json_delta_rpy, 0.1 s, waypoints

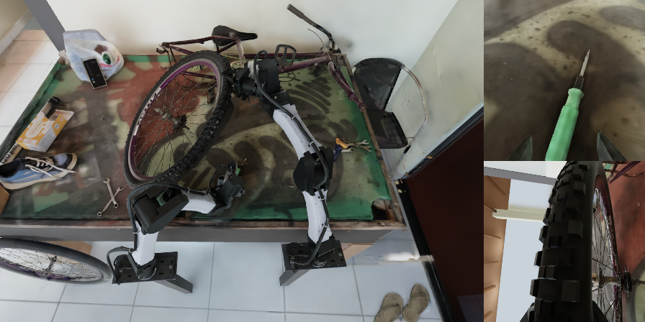R 559 -18 394, 60 79 -13, 2 -18 -98, 39. L 342 -20 41, 81 -20 -54, -25 -97 -2, 52. Camera -171 -30 978, 54 -3 -84, -7 -100 -1

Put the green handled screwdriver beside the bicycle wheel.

{"right": {"position": {"x": -0.5, "y": 0.6, "z": -4.1}, "rotation": {"roll": -0.4, "pitch": 0.3, "yaw": -0.1}, "grip": 0.24}, "left": {"position": {"x": 0.5, "y": -0.6, "z": 1.0}, "rotation": {"roll": -0.2, "pitch": 0.0, "yaw": 0.3}, "grip": 0.56}}
